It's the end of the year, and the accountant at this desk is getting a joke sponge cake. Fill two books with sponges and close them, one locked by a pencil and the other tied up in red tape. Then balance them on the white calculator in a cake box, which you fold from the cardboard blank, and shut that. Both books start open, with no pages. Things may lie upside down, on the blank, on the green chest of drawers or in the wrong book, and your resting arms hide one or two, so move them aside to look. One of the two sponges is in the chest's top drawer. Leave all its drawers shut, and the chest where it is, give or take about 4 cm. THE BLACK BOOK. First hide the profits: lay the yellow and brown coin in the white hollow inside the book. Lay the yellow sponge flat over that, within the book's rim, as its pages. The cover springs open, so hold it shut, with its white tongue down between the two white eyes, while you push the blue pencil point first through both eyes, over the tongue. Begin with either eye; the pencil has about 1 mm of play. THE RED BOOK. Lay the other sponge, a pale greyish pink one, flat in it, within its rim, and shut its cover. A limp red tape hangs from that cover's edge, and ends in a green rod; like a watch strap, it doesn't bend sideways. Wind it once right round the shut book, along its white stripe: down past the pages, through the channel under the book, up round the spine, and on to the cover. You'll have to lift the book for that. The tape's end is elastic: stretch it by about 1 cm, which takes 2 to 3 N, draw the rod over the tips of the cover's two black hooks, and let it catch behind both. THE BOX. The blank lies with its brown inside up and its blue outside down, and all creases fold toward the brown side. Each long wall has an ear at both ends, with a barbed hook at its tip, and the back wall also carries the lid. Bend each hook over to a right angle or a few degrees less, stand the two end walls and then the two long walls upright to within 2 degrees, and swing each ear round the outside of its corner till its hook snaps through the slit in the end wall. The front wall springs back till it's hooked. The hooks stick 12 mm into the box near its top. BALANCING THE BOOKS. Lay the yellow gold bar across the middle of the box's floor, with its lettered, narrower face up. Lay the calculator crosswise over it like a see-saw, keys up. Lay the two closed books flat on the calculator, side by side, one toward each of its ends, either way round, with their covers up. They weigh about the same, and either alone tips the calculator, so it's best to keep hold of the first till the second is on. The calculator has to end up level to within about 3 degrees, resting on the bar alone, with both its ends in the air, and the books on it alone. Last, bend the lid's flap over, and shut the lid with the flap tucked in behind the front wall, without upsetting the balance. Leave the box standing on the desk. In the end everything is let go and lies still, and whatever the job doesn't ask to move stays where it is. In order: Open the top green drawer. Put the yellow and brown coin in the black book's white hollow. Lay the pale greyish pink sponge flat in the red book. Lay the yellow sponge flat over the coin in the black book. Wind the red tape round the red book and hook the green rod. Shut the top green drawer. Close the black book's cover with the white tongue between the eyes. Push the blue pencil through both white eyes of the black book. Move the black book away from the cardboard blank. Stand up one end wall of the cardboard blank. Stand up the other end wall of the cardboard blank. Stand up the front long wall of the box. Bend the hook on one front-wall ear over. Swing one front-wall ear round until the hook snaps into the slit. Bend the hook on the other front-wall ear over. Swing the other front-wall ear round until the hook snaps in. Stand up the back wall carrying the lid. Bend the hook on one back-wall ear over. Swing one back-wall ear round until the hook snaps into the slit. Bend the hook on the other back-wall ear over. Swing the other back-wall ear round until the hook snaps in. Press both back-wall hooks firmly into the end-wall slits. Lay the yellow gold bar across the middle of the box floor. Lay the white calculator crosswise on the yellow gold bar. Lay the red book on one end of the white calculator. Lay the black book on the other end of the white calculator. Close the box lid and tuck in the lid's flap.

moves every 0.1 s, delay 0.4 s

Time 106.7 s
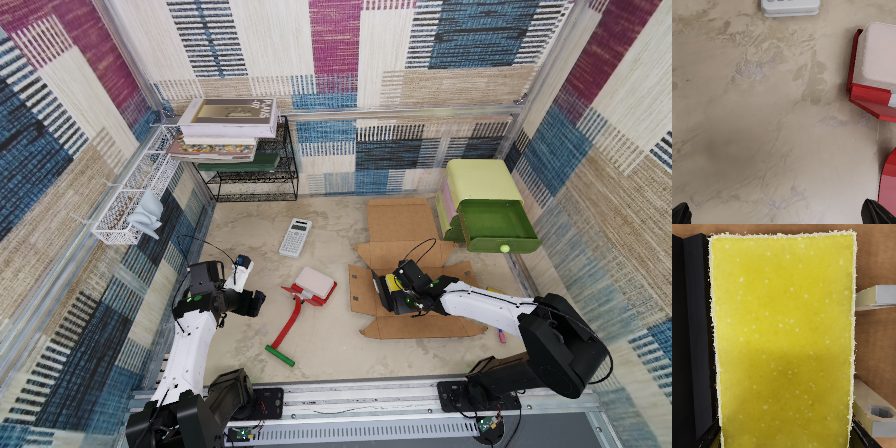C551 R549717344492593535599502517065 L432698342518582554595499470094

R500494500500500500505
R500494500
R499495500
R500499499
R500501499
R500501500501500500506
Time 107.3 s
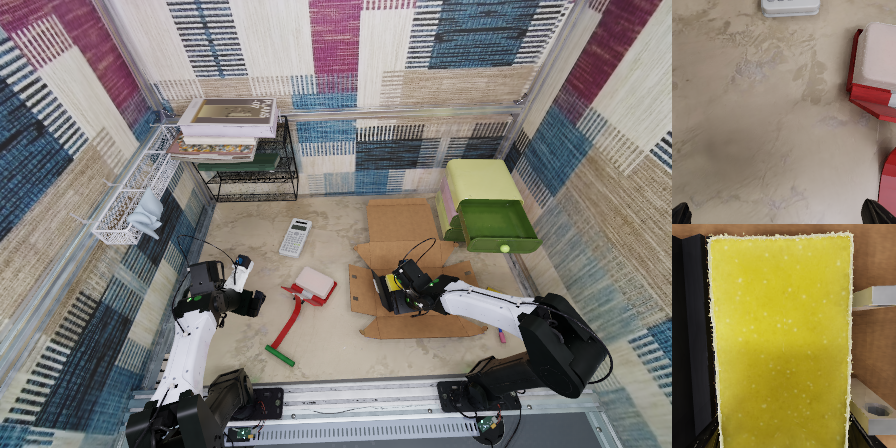C551 R549716344493593535599501517069 L432698342518582554595499470094

R500501500501500500506
hold
hold
hold
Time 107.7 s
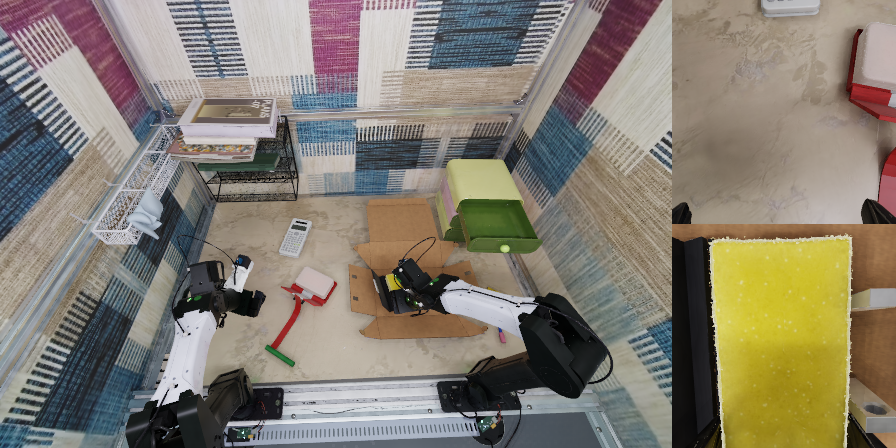C551 R549716344493594535599501517071 L432698342518582554595499470094

hold
R499487499
R499473498501500501500
R500460498
R500450499
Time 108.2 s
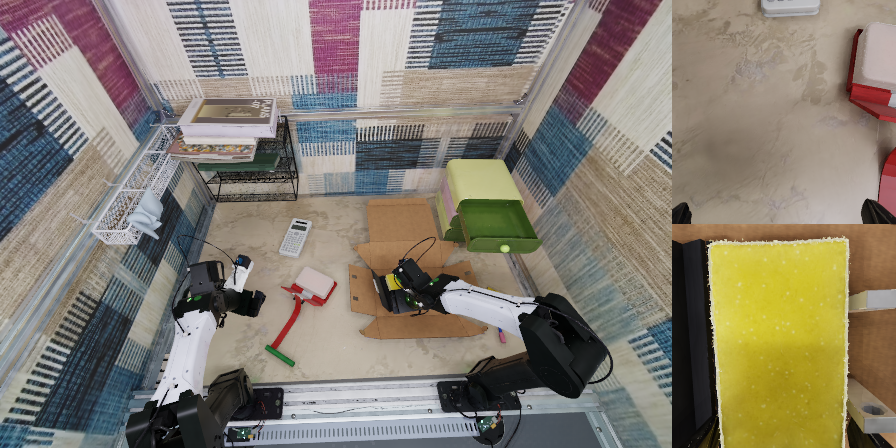C551 R550716345494593535599501516075 L432698342518582554595499470094

R503448497
R507451493
R508468491497499498500
R508484490496499498500
